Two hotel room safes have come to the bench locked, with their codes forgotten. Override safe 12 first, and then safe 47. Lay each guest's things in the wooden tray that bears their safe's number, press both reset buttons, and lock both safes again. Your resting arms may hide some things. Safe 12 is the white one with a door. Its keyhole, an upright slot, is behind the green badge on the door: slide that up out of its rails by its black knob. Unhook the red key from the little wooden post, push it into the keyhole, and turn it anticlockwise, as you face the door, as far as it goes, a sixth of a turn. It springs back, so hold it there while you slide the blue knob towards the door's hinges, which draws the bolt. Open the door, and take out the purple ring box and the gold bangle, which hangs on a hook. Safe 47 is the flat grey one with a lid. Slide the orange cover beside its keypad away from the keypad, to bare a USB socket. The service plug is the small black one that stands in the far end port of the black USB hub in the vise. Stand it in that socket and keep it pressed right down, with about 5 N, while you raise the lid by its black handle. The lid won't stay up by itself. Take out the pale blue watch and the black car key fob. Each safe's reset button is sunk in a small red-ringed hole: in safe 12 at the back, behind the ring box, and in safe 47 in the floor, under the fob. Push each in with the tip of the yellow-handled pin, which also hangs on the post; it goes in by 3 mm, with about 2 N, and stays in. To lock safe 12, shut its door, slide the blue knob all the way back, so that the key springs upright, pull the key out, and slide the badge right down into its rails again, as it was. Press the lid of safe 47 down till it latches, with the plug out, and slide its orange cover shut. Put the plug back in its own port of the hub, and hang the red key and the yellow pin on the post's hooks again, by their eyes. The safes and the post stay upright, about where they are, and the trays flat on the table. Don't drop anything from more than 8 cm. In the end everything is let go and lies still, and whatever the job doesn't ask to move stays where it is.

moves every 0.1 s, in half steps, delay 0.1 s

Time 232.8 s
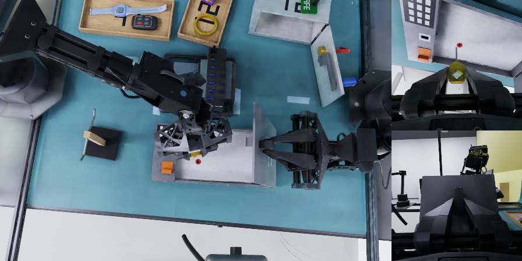C578 R534643273406466505505500600014 L501672272504596473597502522025

L508436578519506492490
L505442590523508492490
L508452568517504493490
L508452568517504493490
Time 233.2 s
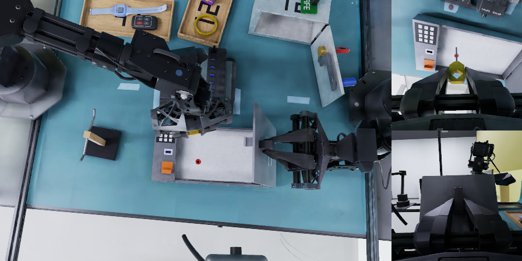C578 R534643273406466505505500600014 L500665284504599484598499518025

L506450576521508492490
L505446586525508492490
L506452570519504490490
L508456572519506492490
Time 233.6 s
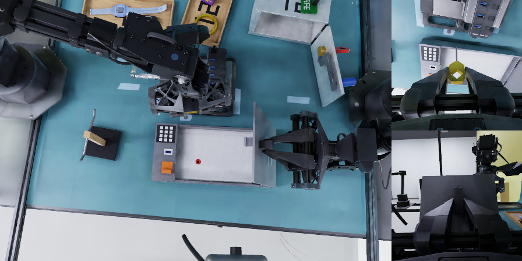C578 R534643273406466505505500600014 L499661295504600497599496511025

L508454578523508492490
L509452590527508492490
L512458567519504490490
L529470562519506492490
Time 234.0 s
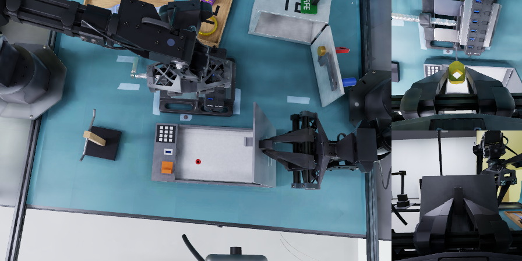C578 R534643273406466505505500600014 L499657307505599510600494505025

L547478564525510492490
L554488566528508494490
L564500565528508496490
L571506558528508496490
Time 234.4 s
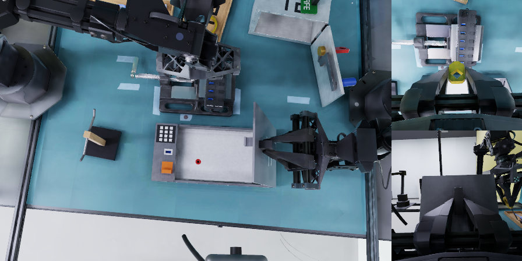C578 R534643273406466505505500600014 L505655316509597522600492497025

L577508556530508494490
L560504543522506494490
R488506501500500494500 L560502545522506494490
R476510502499500490500 L568502551524506494490
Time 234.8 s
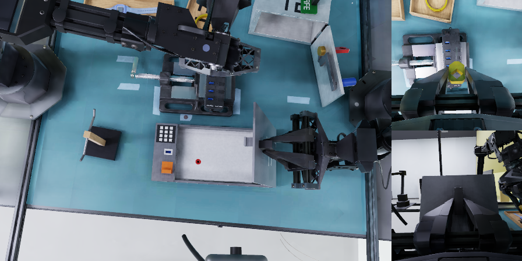C578 R534643273406466505505500600014 L516659322511593535599492490025

R470516502501500488500 L577506556528508494490
R476514502501500490500 L558502547522506494490
R470520502501500486500 L560496547522506494490
R458528503499500482500 L568496551526508494490
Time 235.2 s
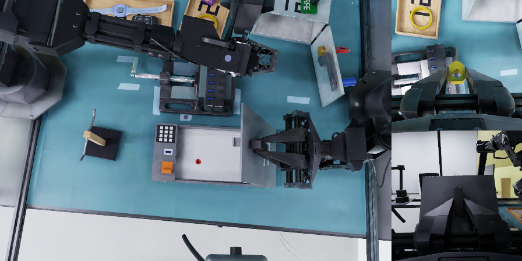C578 R530645273404472505505500600014 L526663328514588546598493483025

R450534504500500478500 L577500556528508494490
R462526503501500482500 L558496547522504494490
R462532503500500480500 L556496552523504492490
R456542502500500478500 L563498553527506492490
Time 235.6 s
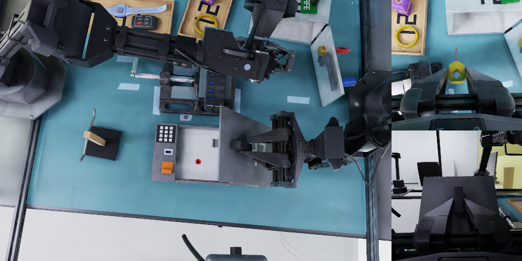C578 R522649274402483504505500600014 L537667334517581556597496476025

R454544504498502478500 L563500553527506492490
R454554504500502474500 L550506552527504490490
R452560502500500470500 L541510555529500488490
R462548503498500476500 L528502544523500488490
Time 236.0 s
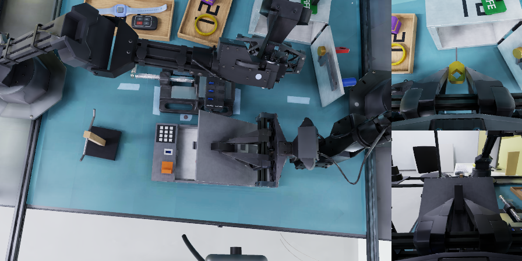C578 R514658274400497505505500600014 L545673340521572566596498471025

R466552501498500476500 L522504542523498486490
R466560503500502472500 L520512547527498484490
R472548502500500478500 L513514541521498490490
R478544502498500476500 L509512539519498492490
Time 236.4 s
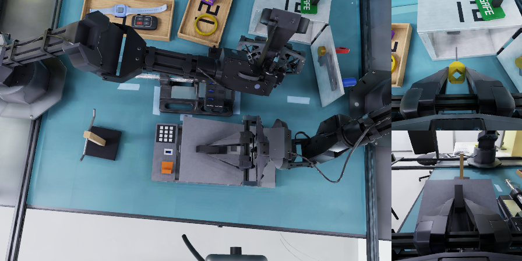C578 R508669275401515505505500600014 L549678345525562575595496471025

R480542502498500476500 L509506541517498493490
R484528501499500482500 L507500536513498493490
R488520499499500486500 L507498540513498493490
R490518501499502486500 L507498540513498493490
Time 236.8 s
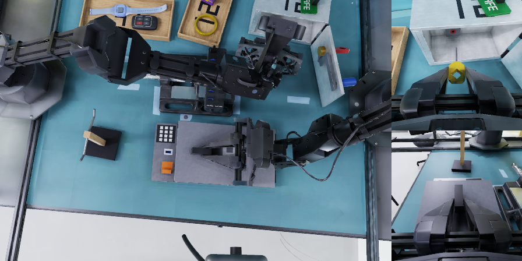C578 R506677275404529504504500600014 L550682348527555579595496470025

R490508501499502490500 L505494534509498493490
R492506499499500492500 L505492534510498495490
R492504501500500494500 L505492534510498495490
R492504499500500494500 L505492534509498493490
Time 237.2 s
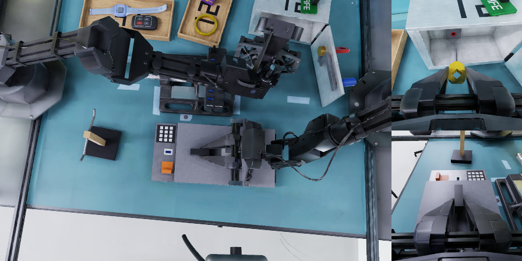C578 R505681275407537504505500600014 L551685352528551581595497469025

R492500499 L506484530507498493490
R492498501500500496500 L504486530507498493490
R492496501 L504488530507498493490
R492498499500500496500 L506488530507498493490
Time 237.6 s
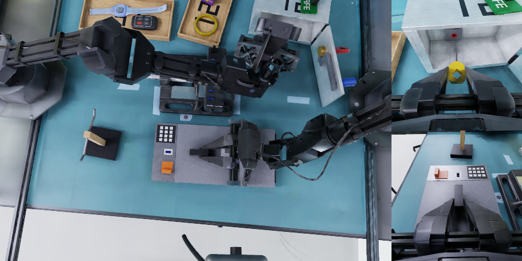C578 R505683275409541504505500600014 L551687354529549583595496469025

R492500501 L504490530508496495490
R490500501 L504482526508496495490
R492500501 L506472522505496494490
R492498499 L507468517503498492490
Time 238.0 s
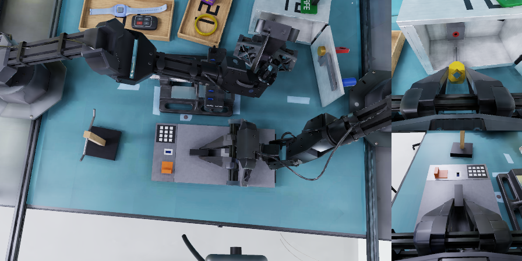C578 R505683275409542504505500600014 L551690356528547584595498470025

R492498501 L507468515503498492490
R492500501 L505470516503498494490
R492498501 L505472516503498494490
R492498501 L505476510
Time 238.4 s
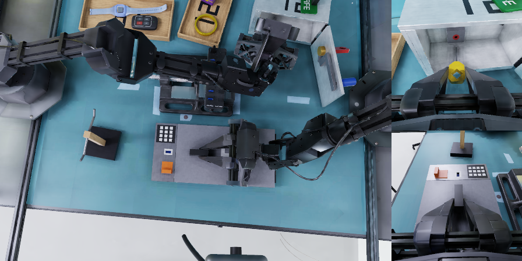C578 R505683275409542504505500600014 L551689357528546584595497470025

R492498501 L504480504
R492498501 L502484500
R492498501 L502486498
R492500501 L504486498
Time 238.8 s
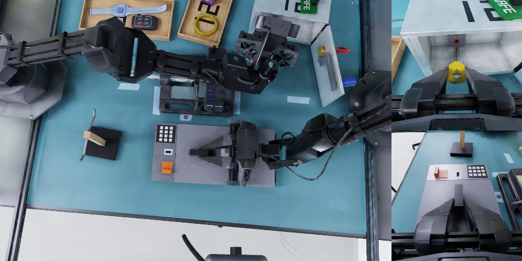C578 R505683275409542504505500600014 L551687358528545585595496470025

R492498501 L502492500
R492498501 L500496498
R492498501
R492498501
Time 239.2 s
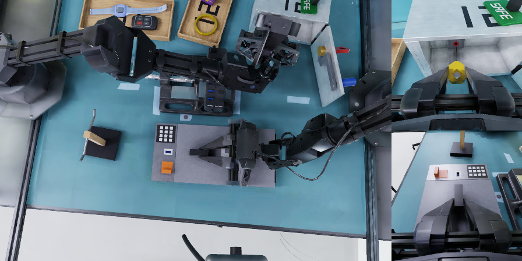C578 R505683275409542504505500600014 L552686358529544585595495470025

R492498501 L498504500
R492498501 L500504496
R492498501 L500504498
R492498501 L498504498
R492498501
R492498501
R492498501
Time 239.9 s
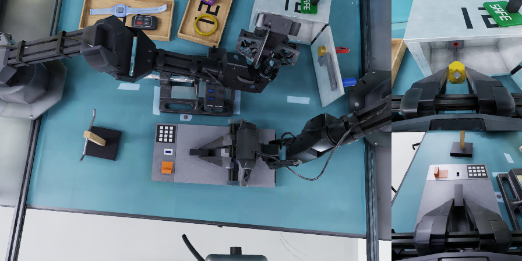C578 R505683275409542504505500600014 L552686358529544585595495470025

R492498501
R492498501
R492498501 L500498504
R492498501 L500496506
R492498501 L501496510
R492498501 L503498512
R492498501 L503498516
R492498501 L503500518
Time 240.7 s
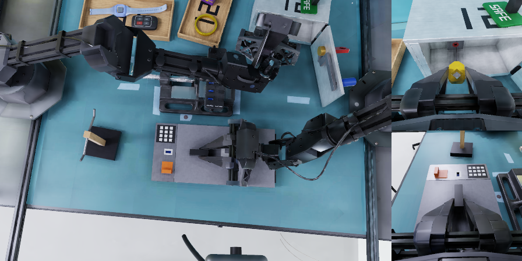C578 R505683275409542504505500600014 L552686359529544585595495470025

R492498501 L503498516
R492498501 L503498512
R492498501 L503500508
R492498501 L504500504
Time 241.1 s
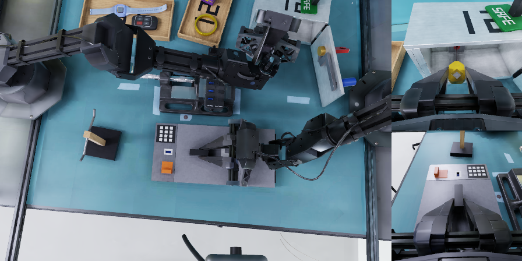C578 R505683275409542504505500600014 L552686360529545585595495470025

R492498501 L502500506
R492498501 L502498506
R492498501 L500502504
R492498501 L500504504
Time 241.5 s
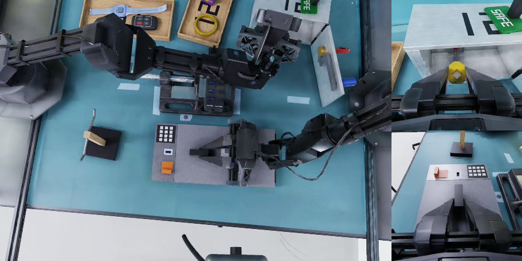C578 R505683275409542504505500600014 L552685360529544585595495470025

R492498501 L500504504
R492498501 L500504502
R492498501 L500504504
R492498501 L500504504
R492498501 L500504504
R492498501 L500502504
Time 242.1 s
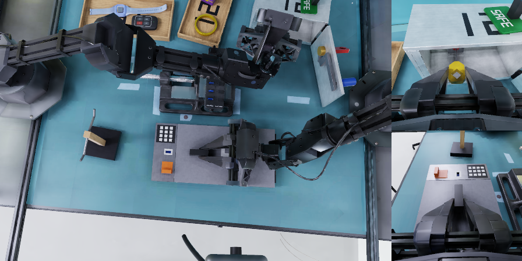C578 R505683275409542504505500600014 L552685360529545585595495470025

R492498501
R492498501 L498502504
R492498501 L498504502
R492498501
R492498501
R492498501 L498502502
R492498501
R492498501
R492498501 L498502502
R492498501
R492498501
R492498501 L498502502
R492498501 L496502500
R492498501 L496502500
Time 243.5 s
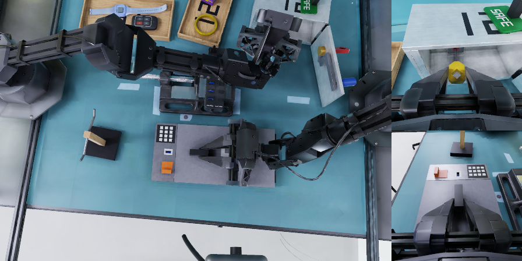C578 R505683275409542504505500600014 L552685360529544585595495470025

R492498501 L497504506
R492498501 L498502500
R492498501 L500502502
R492498501
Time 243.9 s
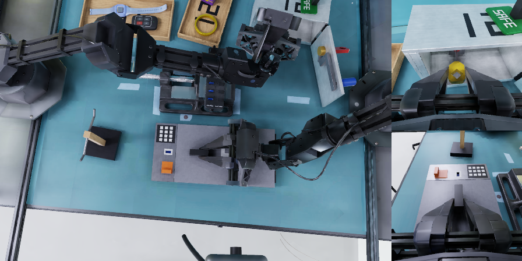C578 R505683275409542504505500600014 L552686362529544585595496470025

R492498501
R492498501
R492498501
R492498501
R492498501
R492498501
R492498501
R492498501
R492498499
R492498501
R492498501
R492498501
R492498501
R492498499
R492498499
R492498501
R492498501
R492498501
R492498501
R492498501
R492498501 L500500502
R492498501 L500498506
R492498501 L500498504
R492498501 L500498504
R492498499 L500500506
R492498501 L500498504
R492498501 L500500504
R492498501 L500498504
R492498501 L500500504
R492498501 L500500504
R492498501 L500500504
R492498501 L500500504
R492498501
R492498501 L500500504
R492498501
R492498501 L500500504500498500490
R492498501 L500500506
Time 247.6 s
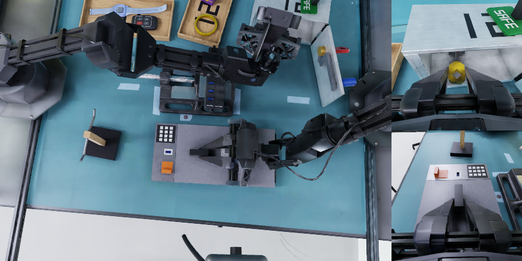C578 R505683275409542504505500600014 L552686362529545585595495470025

R492498501 L498500506
R492498501 L500498504
R492498501 L498498506
R492498501 L498498506
R492498501 L500498504
R492498501 L500498504
R492498501 L498498506
R492498501 L498498506
R492498501 L498500500
R492498501 L500500494
R492498501 L499500488
R492498501 L498498480
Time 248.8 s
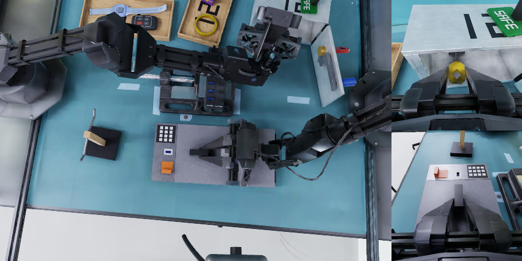C578 R505683275409542504505500600014 L552686362528545585595495471025

R492498501 L498498476
R492498501 L498500470
R492498501500500498515 L499492460498498500490
R492498501500500498515 L498488450494500502490
R494494498500500500510 L497478438490502503490
